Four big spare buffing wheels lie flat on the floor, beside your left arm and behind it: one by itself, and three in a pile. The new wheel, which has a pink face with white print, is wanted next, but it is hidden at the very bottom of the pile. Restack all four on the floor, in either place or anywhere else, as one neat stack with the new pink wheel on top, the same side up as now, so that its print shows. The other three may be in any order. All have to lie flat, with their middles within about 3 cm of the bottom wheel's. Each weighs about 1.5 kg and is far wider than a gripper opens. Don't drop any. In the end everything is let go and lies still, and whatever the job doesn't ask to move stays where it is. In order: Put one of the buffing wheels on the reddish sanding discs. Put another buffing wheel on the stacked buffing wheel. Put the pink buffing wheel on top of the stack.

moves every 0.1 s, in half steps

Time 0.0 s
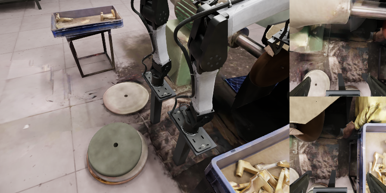C547 R616578361542589518540500408092 L576577450543588519541499409092

R475500515500494500500
R447500532500488500500
R448496530499488497500
R439492529500486496500
R433500535502484497500
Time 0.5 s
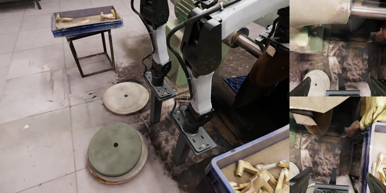C547 R608579367540589522549499413092 L576577450543588519541499409092

R428508541500480500500
R424510539502478501500
R423512534500478500500
R419514532500476500500
R445508519501486498500
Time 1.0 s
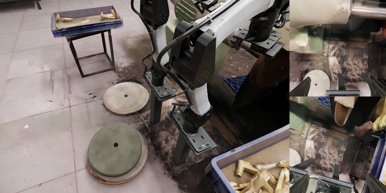C547 R592582376534590529565500424092 L576577450543588519541499409092

R445510514503484499500
R437516517500478500500
R433514519500476500500
R430514517501472498500
R426518515500468500500
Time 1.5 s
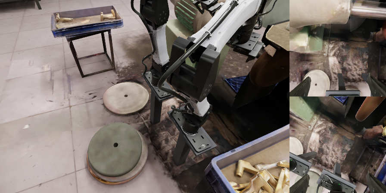C547 R579586381527590534579500438092 L576577450543588519541499409092

R442514508500476500500
R441514505500474500500
R434518506500468500500
R426522503499460502500
R426520501498458499500
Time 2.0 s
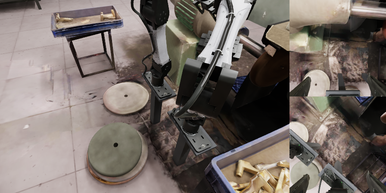C547 R564590383517590540592500462092 L576577450543588519541499409092

R428518497498458499500
R433518496498458499500
R438516492498458499500
R439514490498458499500
R441514486498456499500
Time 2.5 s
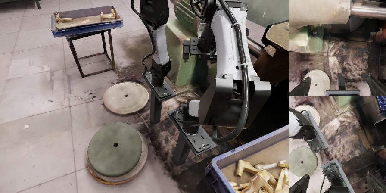C547 R550594382503591542600499495092 L576577450543588519541499409092

R444514486499456497500
R445510484499456497500
R447508483499456497500
R450506483501456498500
R452506479502454497500
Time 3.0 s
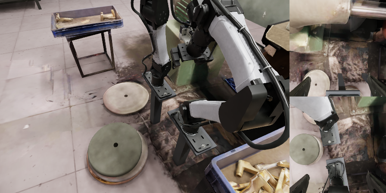C547 R539596380491592539597499524092 L576577450543588519541499409092

R459508483499460495500
R467510490496466495500
R474512497492474493500
R473514498491474492500
R465512493492464493500
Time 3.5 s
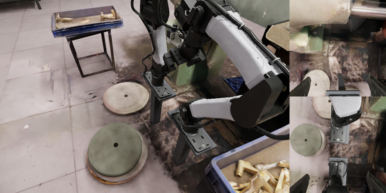C547 R531599378485594532588498548092 L576577450543588519541499409092

R460506486497456494500
R452494484502452497500
R449486484506450497500
R448484486505450496500
R448482486506450497500
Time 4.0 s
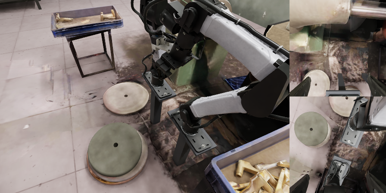C547 R523600374480595525570496571092 L576577450543588519541499409092

R449480489506450497500
R450480487508450498500
R448480486508450498500
R446480485509448501500
R445480487509448501500
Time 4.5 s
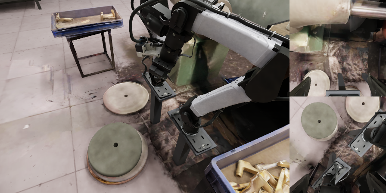C547 R513601369478596516540494592092 L576577450543588519541499409092

R445480484509448501500
R444482481509448501500
R445482479509448501500
R444484477509448501500
R444484477509446501500
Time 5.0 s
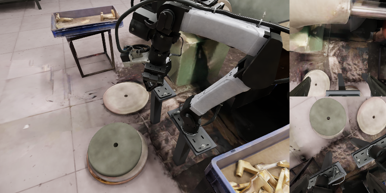C547 R504602364479597509506492599092 L576577450543588519541499409092

R442486476507446500500
R441488475507448500500
R438490471508446502500
R439494469508446502500
R437498468507446500500
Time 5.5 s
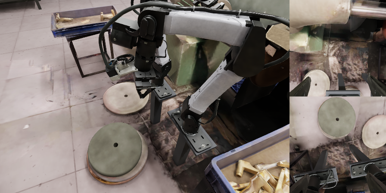C547 R494605357484599504472491596092 L576577450543588519541499409092

R434500466507448500500
R429508463507448500500
R427512462508448498500
R427518462508448498500
R425524461508450498500
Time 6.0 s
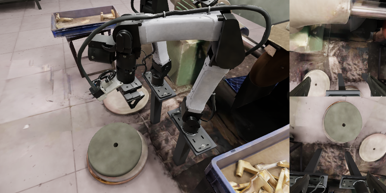C547 R482611350490599502442493581092 L576577450543588519541499409092

R441514470506462501500
R443518471506466501500
R439524469506466501500
R435530465505464499500
R438540464506466497500
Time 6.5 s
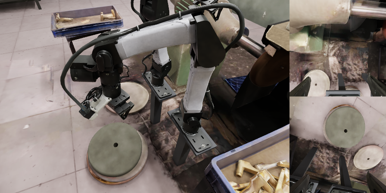C547 R473621343496600503425495566092 L576577450543588519541499409092

R437542466505468499500
R437546466505470499500
R450528475503478502500
R452532475503478502500
R451538474505478503500
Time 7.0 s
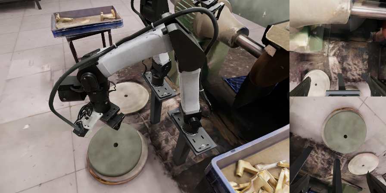C547 R465632338500600505416497554092 L576577450543588519541499409092

R445556468507476500500
R459542476505482499500
R459542479504484500500
R455546478503484502500
R452560472504482500500
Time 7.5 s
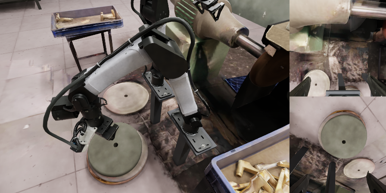C547 R459645334503600508411499545092 L576577450543588519541499409092

R466546478504484500500
R468548479504486500500
R464552482505486503500
R465570480505486499500
R472578481506486497500
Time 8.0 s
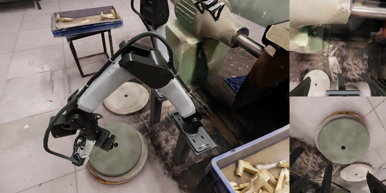C547 R456659331507599512408502539092 L576577450543588519541499409092

R472578481507488500500
R472570484506488501500
R476546486504490500500
R478536490503492502500
R474532489502492504500
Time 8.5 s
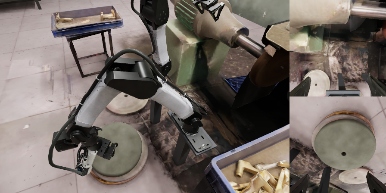C547 R455672330510598516406504535092 L576577450543588519541499409092

R477534489502492504500
R482532492502494504500
R482524492502494504500
R483520490502494504500
R484520491502494501500
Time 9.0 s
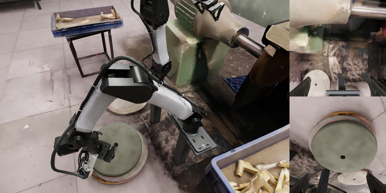C547 R455677329510598517406503534092 L576577450543588519541499409092

R484520491501494503500
R482518492501494503500
R480516491501494503500
R483512490501494503500
R481506489500496504500
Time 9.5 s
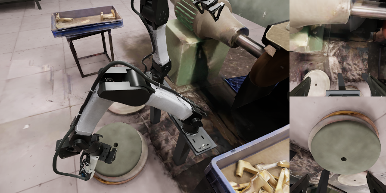C547 R456681329511598518406505533092 L576577450543588519541499409092

R478500490499496506500
R480500491500496504500
R480500491500496504500
R480500491500496504500
R480500491500496504500
R480500491500496504500
R480500491500496504500
R480500491500496504500
R480502491500496504500
R486502492
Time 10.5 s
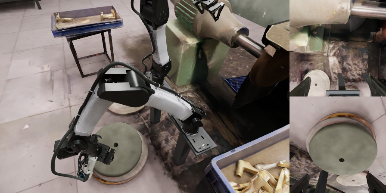C547 R454681329509598518405503532092 L576577450543588519541499409092

R493502496
R497502498
R495500497
R495500497
R495500497
R495500497
R495500497
R497502498
R497502498
R497502498
R497500498
R497500498
R497500498
R488520481497500501500
R479538465493500500500
R474554450490502501500
R472558444487504502500
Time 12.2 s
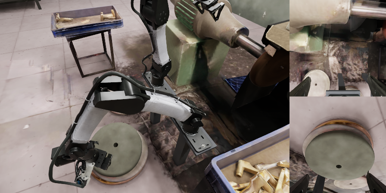C547 R450687324508598518405502530092 L576577450543588519541499409092

R475546448486508504500
R476550449485508503500
R478558450485508503500
R483562453485508503500
R493570461487508499500
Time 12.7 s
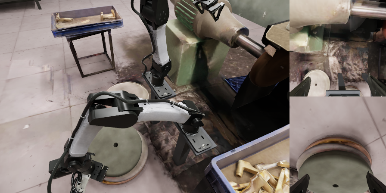C547 R444700316505599512405501530092 L576577450543588519541499409092

R494568466488508500500
R493554473490508501500
R500546479491508499500
R498538483491506499500
R496536486491506499500
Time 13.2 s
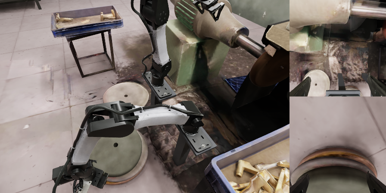C547 R443711313504599509405501532092 L576577450543588519541499409092

R500532488494506499500
R502528489494506499500
R501522491494506499500
R501520491493504500500
R501520491493504500500
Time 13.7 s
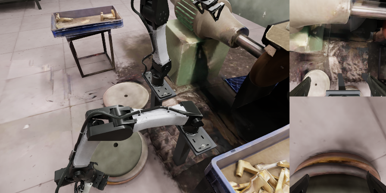C547 R443715313504600509405501532092 L576577450543588519541499409092

R503520495494504499500
R506520494495504497500
R503514495494504499500
R501506494494504499500
R500502493494504499500
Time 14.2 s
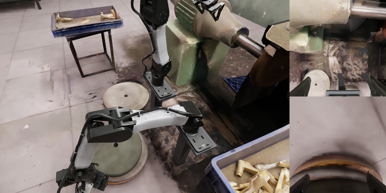C547 R443718313503600509405500532092 L576577450543588519541499409092

R501502494494504499500
R501502494494504499500
R503502495494504499500
R503502495494504499500
R503502495494504499500
R503502495495504497500
R505502496495504497500
R503502495495504497500
R503502495494504499500
R503502495494504499500
R507504495495504497500
R507504495495504497500
R507504495495504497500
R506502497495504497500
R507502495495504497500
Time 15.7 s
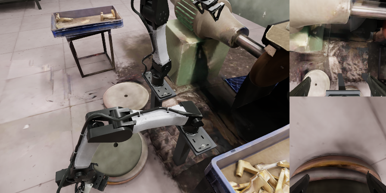C547 R443718312503600508405500532092 L575577450543588519541499409092

R506502497495504497500
R505502499497504498500
R505502499497504498500
R505502499497504498500
R505502499497504498500
R505502499497504498500
R505502499497504498500
R505502499
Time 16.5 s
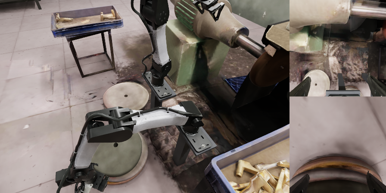C547 R443718312503600507406501533092 L575577450543588519541499409092

R504502500
R503502502
R505502503
R504502505
R517504531501502498500 L494504518499492502500
R531506558500502496500 L486508536496486502500
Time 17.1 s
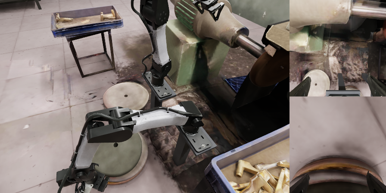C547 R445720313504600506406501534092 L575577452542589519543499410092

R544502572502502492500 L483510546495482504500
R524488567505500496500 L472518553494476506500
R504478553506500501500 L462524557494470506500
R508480558512502500500 L462522550494472506500
R513478577515504497500 L458528552493470508500
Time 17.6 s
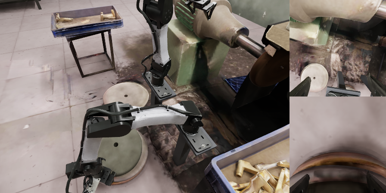C547 R450722318506600503405504532092 L568581462535591522558498419092

R518476596518506497500 L454530559493466508500
R518476596520508498500 L457528554494468506500
R517478593520508498500 L453528553496466507500
R516478588519506499500 L447530555496464507500
R513478577518502501500 L453528549496466507500
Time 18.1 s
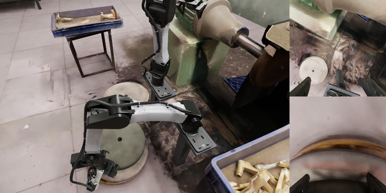C547 R453721327507600503406505534092 L559586472526593526575498434092

R516478581519502499500 L449534549493466508500
R518478584519504499500 L441536549493464508500
R516478581519504499500 L446534545493466508500
R520478585518504497500 L444536541493466508500
R521480586518504497500 L438538543493464508500
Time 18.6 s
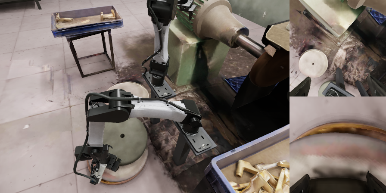C547 R455721334506600503406505534092 L548592481517595527587498451092

R519480583517504498500 L441534538493466508500
R524482586518504497500 L439538534492466509500
R529482589518502497500 L433540532492464509500
R529484586518500497500 L436538530493466508500
R527486573519500495500 L434540526492466509500
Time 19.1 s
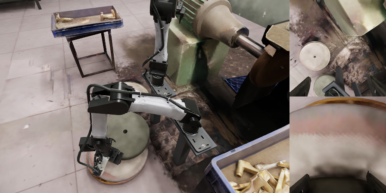C547 R457720342505600503407504536092 L536598488507597525596500472092

R518486557519498495500 L430542524492464509500
R511484541516498496500 L432540521492466509500
R499488513510496499500 L429542519491464508500
R489492491503494502500 L425544517491464508500
R484496479501492503500 L430542513491466508500
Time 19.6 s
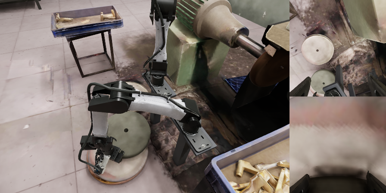C547 R457720343506600504407504536092 L523606492498598520600504493092

R478474482502494504500 L429544507491466508500
R475454483502496504500 L425546505491464508500
R478446487 L429544503491466508500
R462428490504500509500 L427546499490466510500
R451414488504500514500 L426548496490464510500
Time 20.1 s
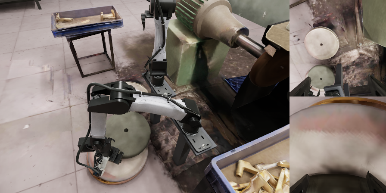C547 R457717341508600504406506534092 L511613493491599514599507512092

R456414488505498512500 L430544494491466508500
R462410482505500507500 L433544489489468507500
R469406477507500504500 L432544486489468507500
R459398471509500508500 L430546485488468509500
R448412479509500512500 L448536486491476508500
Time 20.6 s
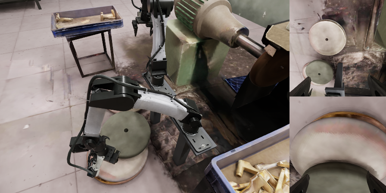C547 R454704335508599506406506534092 L497621491486599504594512533092

R446406478511500513500 L447538483491474508500
R460400477512502507500 L439542478491470508500
R467396474513502505500 L432546474488468509500
R461390468516500509500 L431550467486466508500
R461386468517500510500 L432550465488466509500
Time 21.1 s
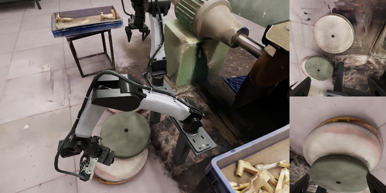C547 R453690329513598512406509533092 L485629487482598496586517549092

R466390471517502510500 L436548463488466509500
R464416482513502514500 L437550457485466510500
R466440494508502514500 L437552454485464510500
R472456505506502513500 L439550453485466510500
R476460505506500510500 L441550447483466509500
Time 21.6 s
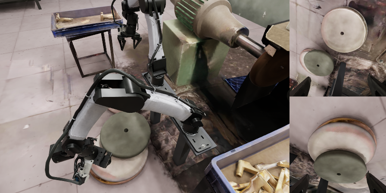C547 R451683326513598516406507534092 L474638479481597484572525564092

R476462505506500510500 L443550444483466509500
R476462505504500509500 L446548446485468510500
R476462502504500509500 L449550440483468509500
R476462502503498511500 L452550435483466509500
R477464503503498511500 L455550434483468509500
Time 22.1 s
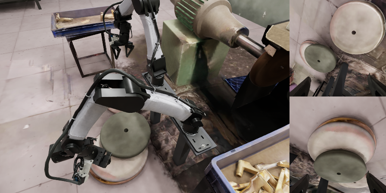C547 R451683326513598517406507535092 L465647470483595474559532575092

R479464504504498509500 L459550432482468508500
R479464504504498509500 L461550429482468508500
R479464504504498509500 L463550428482468508500
R477464503504498509500 L468550424482468508500
R477464503504498509500 L474550422482468508500
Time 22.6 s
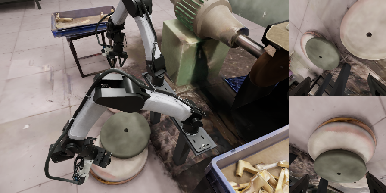C547 R451683326513598517406507535092 L457657456488591461540541582092

R477464503504498509500 L476550421482468508500
R477464503503498511500 L480550419480468507500
R477464503503498511500 L484552417480470507500
R480466502504498509500 L489552415478470506500
R483470502502498508500 L495550414478470506500
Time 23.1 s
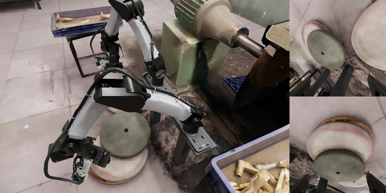C547 R450682326512598517406505535092 L454668442495587450522549584092

R483472502502498508500 L499550414478470506500
R483472502502500508500 L502550413478470506500
R484472500502498508500 L502534437481480505500
R484472500502498508500 L507534437483480506500
R484472500502500508500 L506540434482478508500
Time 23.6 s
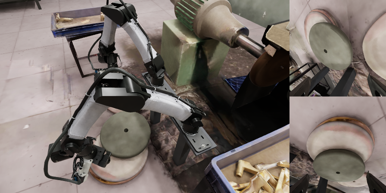C547 R450682326512598517406505535092 L454677430502582443507557582092

R484472500500500507500 L510546423480474507500
R484472500500498507500 L519552419479474504500
R484472500500498507500 L521552424481478505500
R484472500500498507500 L523550432481480505500
R484472500502498508500 L518532448482486503500
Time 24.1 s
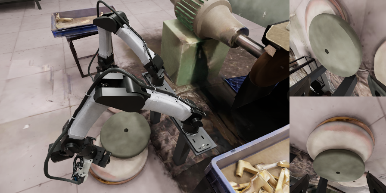C547 R450682326512598517406505535092 L457688417510577437493563577092

R484472500500500507500 L516530461485490503500
R486476501501500505500 L510530471488494505500
R488482500 L512532472489494503500
R490482501 L512528475490494501500
R490484501 L509522477492494502500
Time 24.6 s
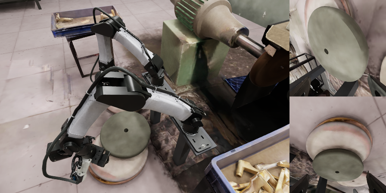C547 R449680326511598517406504535092 L459694413513575435491566574092

R492484502 L504520481493496505500
R490484501 L501516482493496505500
R490484501 L504516481492498502500
R490486501 L504516481492496502500
R492486502 L500516484494498503500
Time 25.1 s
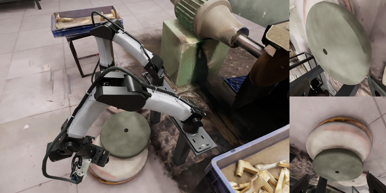C547 R449680326511598517406504535092 L461697411514574434489567573092

R492486502 L496510486495498504500
R492486502 L494504490495498504500
R492486502 L496502491494500503500
R492486502 L496502491494500503500
R492486502 L496502491494500503500
